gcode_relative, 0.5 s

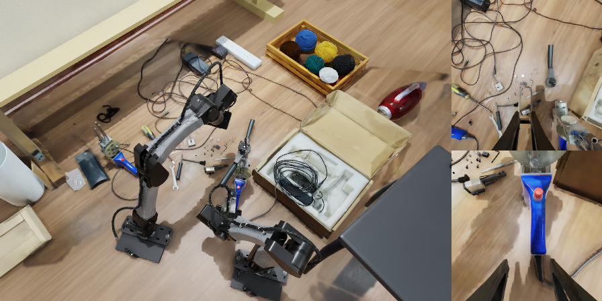R 162 -60 55, 68 7 -73, 6 -100 -4, 54. L 418 58 266, 50 4 -87, -2 -100 -6, 17. Camera -264 -190 1260, 48 16 -86, 29 -96 -1

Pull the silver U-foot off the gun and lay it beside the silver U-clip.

T1 G91 G1 X-7.4 Y-1.1 Z4.9 A0.0 B-0.3 C-0.1 S54.8
T2 G91 G1 X34.2 Y15.0 Z-64.7 A0.2 B7.4 C-2.8 S0.0
